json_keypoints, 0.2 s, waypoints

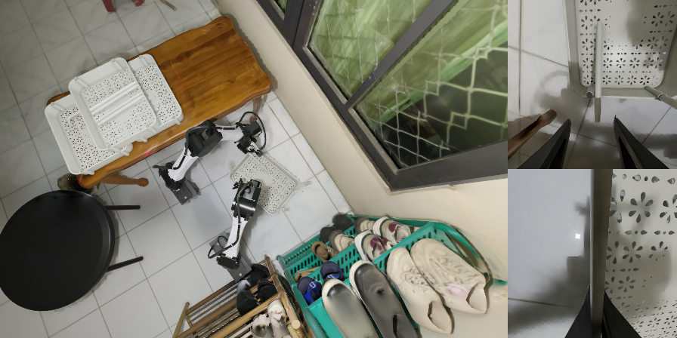R 267 -27 65, 4 15 -99, 98 21 7, 4. L 437 182 204, 9 -16 -98, -98 -19 -6, 56. Camera 236 -124 1402, 12 16 -98, 79 -62 0
{"right": {"points": [262.4, -45.9, 183.0, 255.3, -29.9, 63.7, 278.6, -24.9, 65.4]}, "left": {"points": [425.9, 201.1, 322.1, 399.9, 175.2, 201.8, 474.0, 189.7, 206.5]}}

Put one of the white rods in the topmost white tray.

{"right": {"points": [260.9, -47.7, 175.8, 253.4, -30.0, 56.9, 272.9, -25.7, 58.0]}, "left": {"points": [418.3, 201.3, 256.8, 388.3, 163.8, 140.4, 463.4, 177.4, 141.7]}}
